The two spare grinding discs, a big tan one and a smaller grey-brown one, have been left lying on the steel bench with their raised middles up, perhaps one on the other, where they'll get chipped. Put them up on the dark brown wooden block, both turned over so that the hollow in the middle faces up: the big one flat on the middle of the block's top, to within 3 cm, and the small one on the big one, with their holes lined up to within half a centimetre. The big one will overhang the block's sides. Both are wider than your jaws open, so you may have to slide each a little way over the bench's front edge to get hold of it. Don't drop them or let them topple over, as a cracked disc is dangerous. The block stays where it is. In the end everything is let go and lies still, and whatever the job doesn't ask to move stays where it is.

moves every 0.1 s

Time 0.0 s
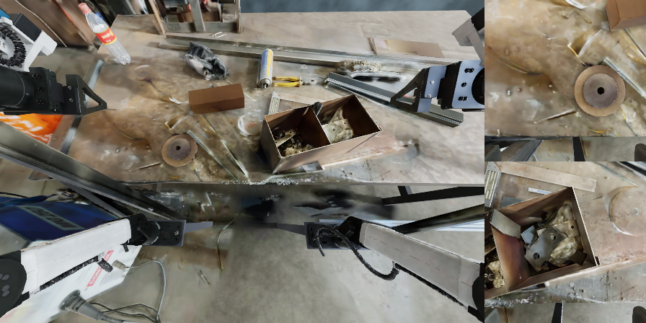C569 R587562308501586551600500498094 L410565309501589546600500499094

L512522502494493495484
L525543504488485489484
L536560505484478487492
L537562507484473488500
L536563508485468491500
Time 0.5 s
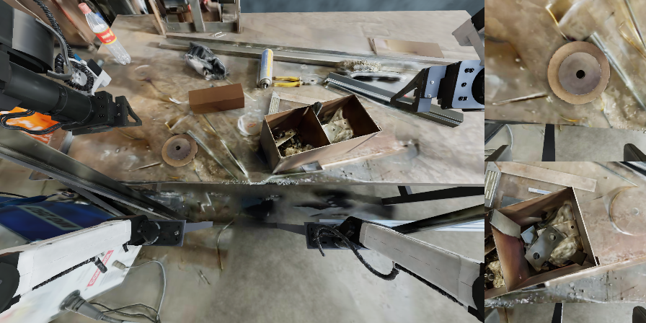C569 R587562308501586551600500498094 L423585308507596526598489516079

L535563507486466494500
L535564504486464497500
L535564502487464500500
L531562500489465503500
L528560498491468505500
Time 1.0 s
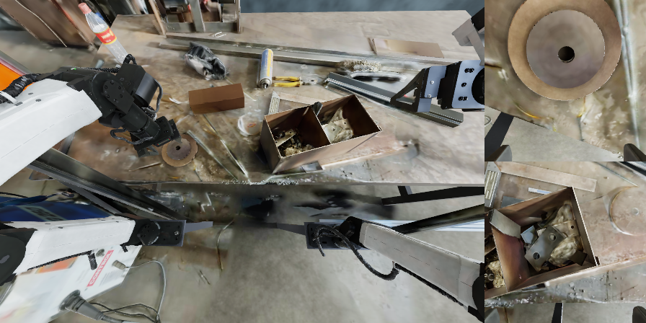C569 R587562308501586551600500498094 L437610306504600505588494548079

L517550500495475505500
L509543502499481505500
L502525505502487504500
L500512505502492503500
L499503505502496503500
